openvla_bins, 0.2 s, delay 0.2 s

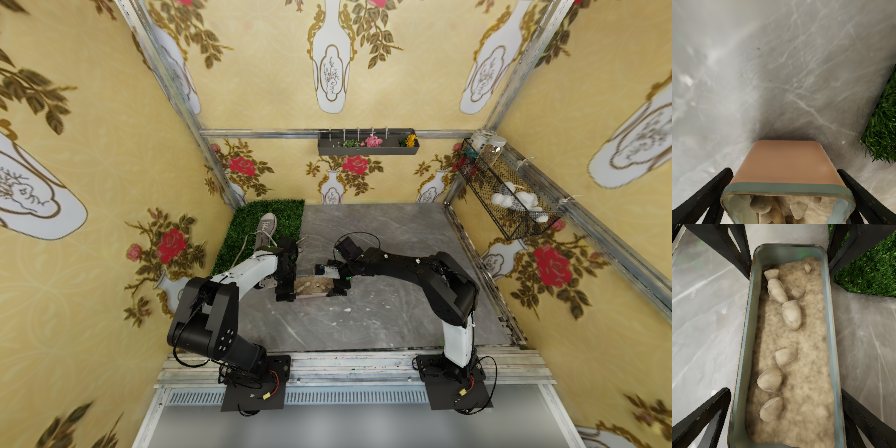R -32 232 773, -65 56 51, -14 -75 64, 92. L -175 251 773, 8 64 76, -11 -75 65, 92. Camera 789, -1 -64 -77

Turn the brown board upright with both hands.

129 128 128 128 128 128 255 128 129 128 128 128 128 255
